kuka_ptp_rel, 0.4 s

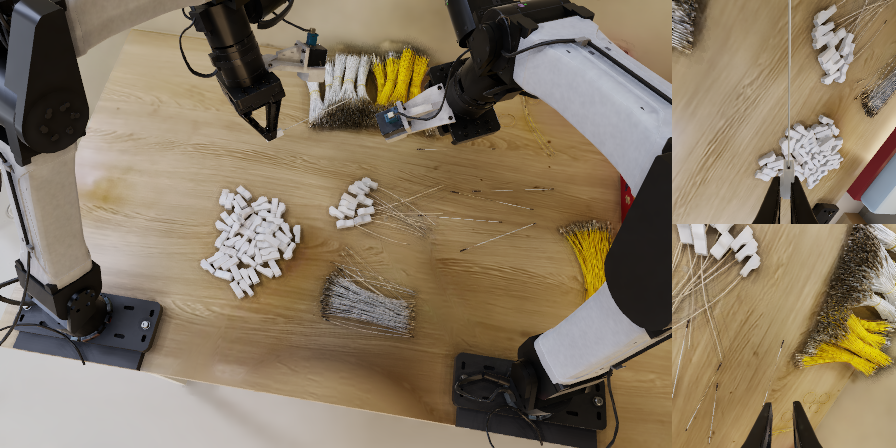R joints 25 97 77 -54 -3 -93, 331 -144 127, 23 18 -96, 84 45 29, 17. L joints -26 116 98 -81 22 28, 288 101 112, -30 -28 -91, -72 -56 41, 9. Camera -102 -63 704, 40 6 -91, 16 -99 0

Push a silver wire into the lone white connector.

R: PTP_REL {A1 -7.21, A2 1.87, A3 -2.14, A4 -3.03, A5 1.31, A6 1.36}
R: GRIP(17.0)
L: PTP_REL {A1 -1.94, A2 2.91, A3 3.10, A4 1.76, A5 -6.46, A6 5.06}
L: GRIP(0.0)
